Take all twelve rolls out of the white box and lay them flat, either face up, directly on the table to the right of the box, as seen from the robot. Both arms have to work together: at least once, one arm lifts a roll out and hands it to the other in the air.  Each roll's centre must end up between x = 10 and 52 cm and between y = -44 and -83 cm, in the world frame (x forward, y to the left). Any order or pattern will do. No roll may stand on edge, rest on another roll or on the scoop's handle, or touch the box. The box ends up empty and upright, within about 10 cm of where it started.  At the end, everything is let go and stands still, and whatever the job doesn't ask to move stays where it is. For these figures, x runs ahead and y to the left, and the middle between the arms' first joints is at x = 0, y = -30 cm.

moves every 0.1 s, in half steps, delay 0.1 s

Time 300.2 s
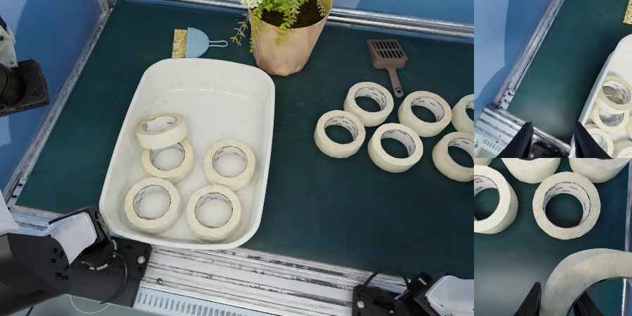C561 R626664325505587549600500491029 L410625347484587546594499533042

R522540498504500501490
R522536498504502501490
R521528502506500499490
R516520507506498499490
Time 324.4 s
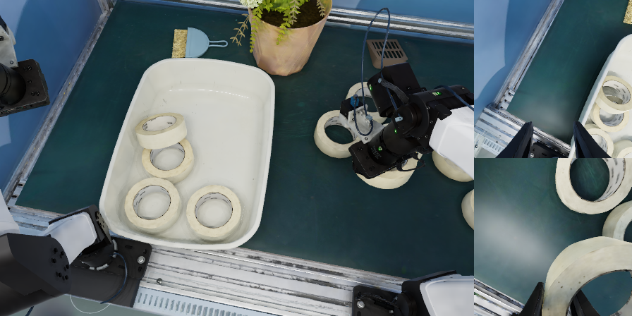C561 R563659331494598518589497545023 L410625347484587546594499533042

R562498482508490509490
R572494484508492509490
R569490489512488510490
R567490489512486512490
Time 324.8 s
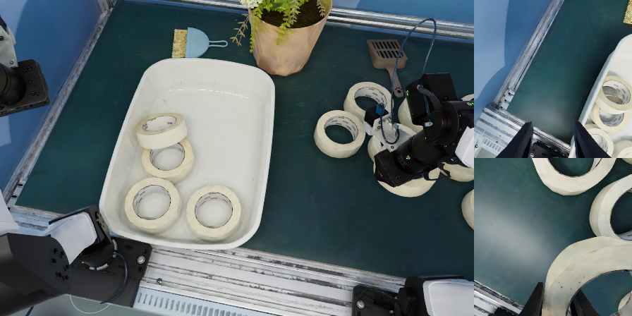C561 R577662327492598518590499543023 L410625347484587546594499533042

R541488492512484510490
R539492491514484510490
R538498487516484509490
R546500483516486509490
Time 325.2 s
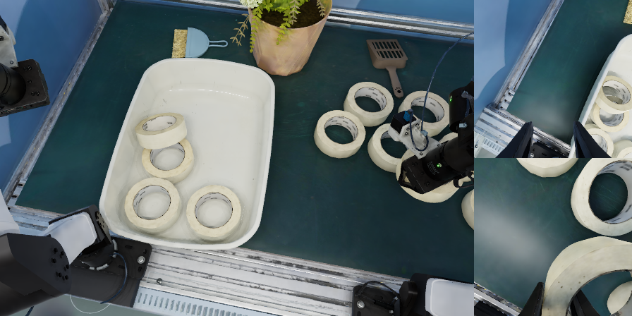C561 R587664324489598519590502544023 L410625347484587546594499533042

R533494492516488507490
R515498501517486505490
R503506506518486507490
R503510504516488507490
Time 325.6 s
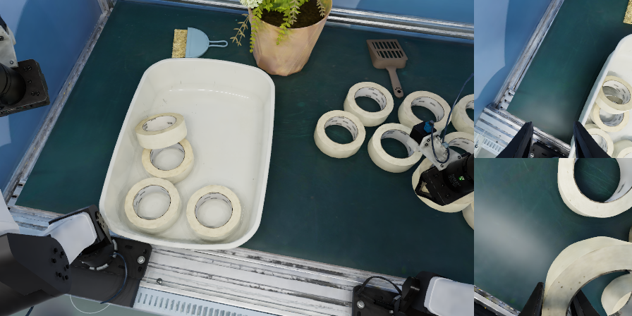C561 R594667321488597520589502545023 L410625347484587546594499533042

R503506506515492505490
R502500512517492505490
R496498513515494505490
R494496513513494506490
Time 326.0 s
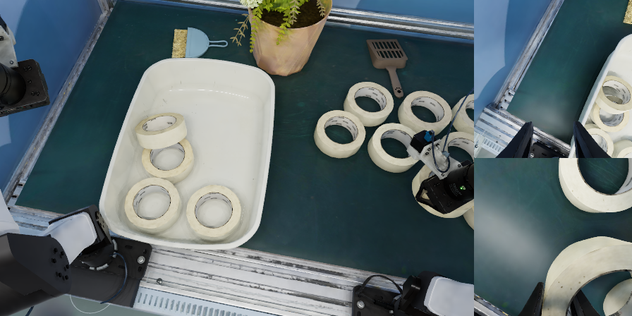C561 R596671320487597522588501547023 L410625347484587546594499533042

R490498514513494506490
R490502512511496506490
R490504510509496506490
R490498510509498506490
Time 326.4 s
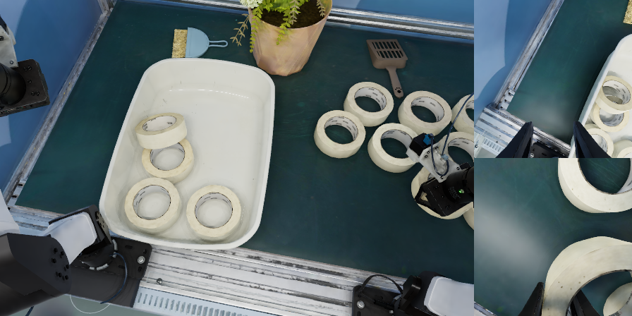C561 R596673320487597523588501548023 L410625347484587546594499533042

R490492512509498506490
R490490512509498506490
R490488512509498506490
R490488510509498506490
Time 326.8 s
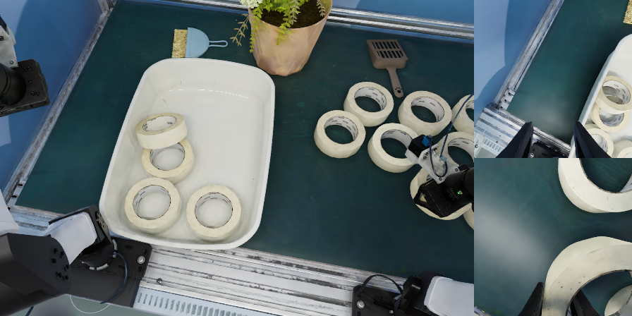C561 R596673320487596523588500548023 L410625347484587546594499533042

R490488510509498506490
R490488510509498506490
R490488510509498506490
R490488510507498507490
R489488508507498507490
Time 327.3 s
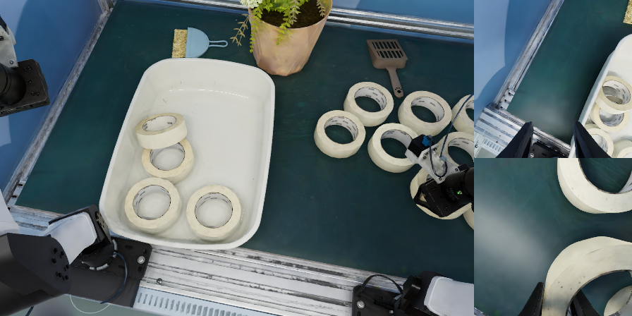C561 R596673320487596523588500548023 L410625347484587546594499533042

R489488508507498507490
R489486508507498507490
R489488508507498507490
R489488508507498507490
R489486508507498507490
R489488508507498507490
R489486508507498507490
R489486508507498507490
R489488508507498507490
R489488508507498507490
R489486508507498507490
R489488508507498507490
R489488508507498507490
R489486508507498507490
R489486508507498507490
R489492508507498507490
R489498508507498505490
R489504506507498505490
R491502508507498505490
R493502507507498503490
R494502509507498503490
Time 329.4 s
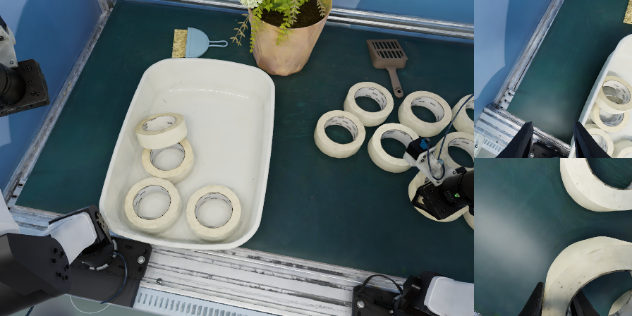C561 R596676320487596523588500548023 L410625347484587546594499533042

R494506509507498503490
R495508507
R496508509506498501490
R496506511506498501490
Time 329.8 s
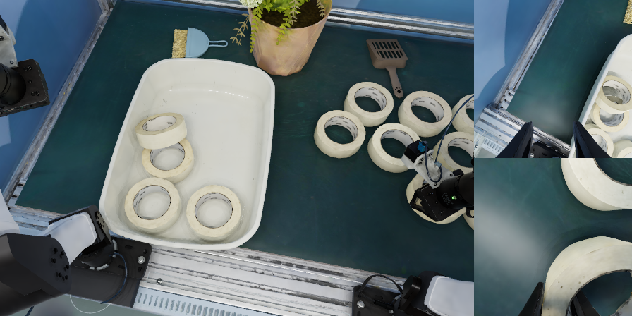C561 R596678319487597523588501548023 L410625347484587546594499533042

R496506513506498501490
R498508513506498501490
R496508511507498503490
R496508511507498503490
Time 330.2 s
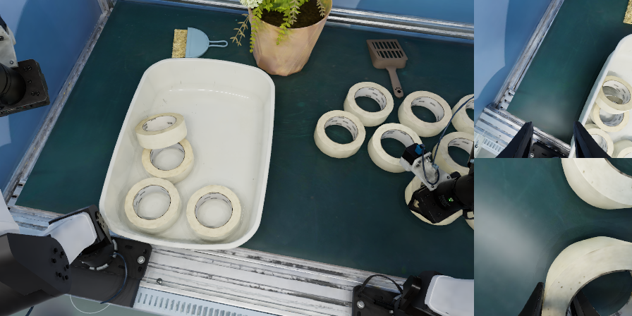C561 R596681319487597522588501548023 L410625347484587546594499533042

R496508511509498502490
R496506513509498502490
R496506513509498502490
R496506513509498502490
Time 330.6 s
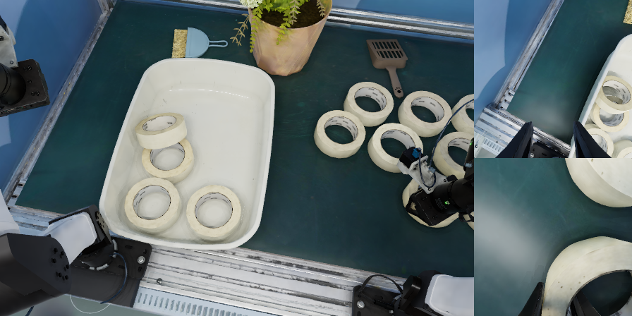C561 R596684319487597522588501548023 L410625347484587546594499533042

R500500500500500500490
hold
hold
hold
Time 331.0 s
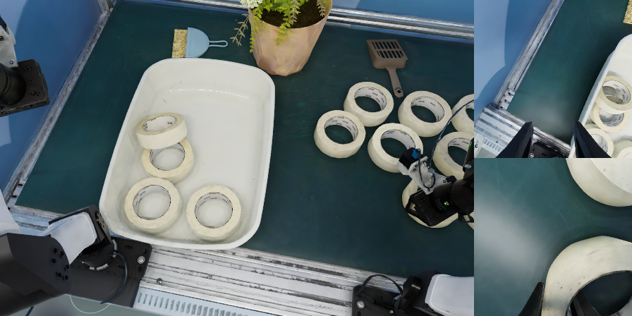C561 R596684319487597522588501548023 L410625347484587546594499533042

R500498500500500500517
R500498500500500500517
R500498502500500500515
R496496503
R494494503
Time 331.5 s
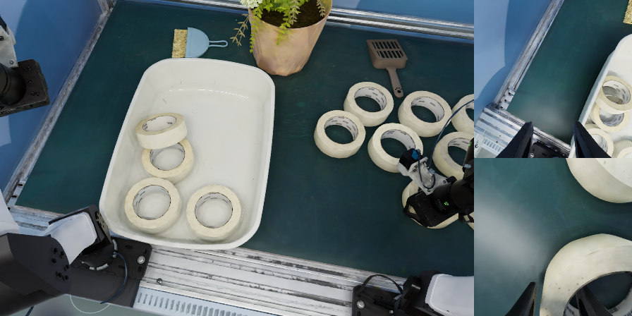C561 R597685319489597521588500547038 L410625347484587546594499533042

R494494503
R495490505
R495484505
R495464507
R496444509
R496418509
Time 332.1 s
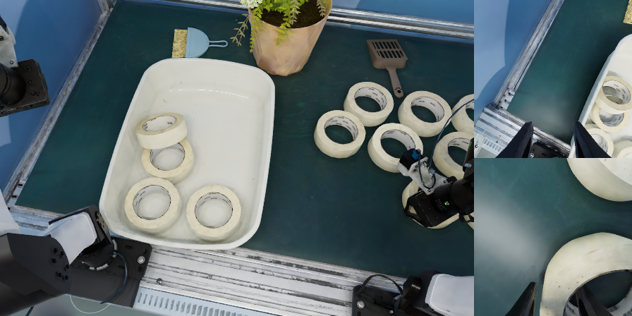C561 R597683319489597520588500547038 L410625347484587546594499533042

R493404503
R469408498501494506500
R447416498499488506500
R420436495495480507500
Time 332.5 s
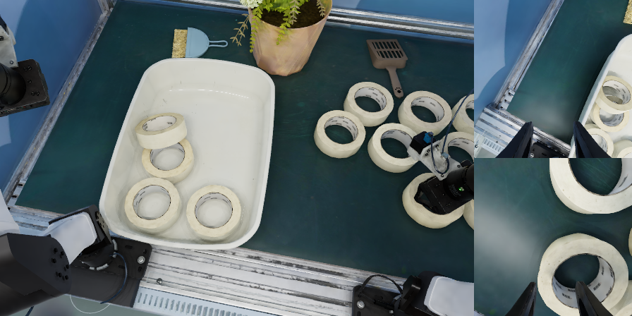C561 R597671322490597523587497549038 L410625347484587546594499533042

R407450495495478505500
R412460496497480505500
R415464494499482504500
R415462494501482504500
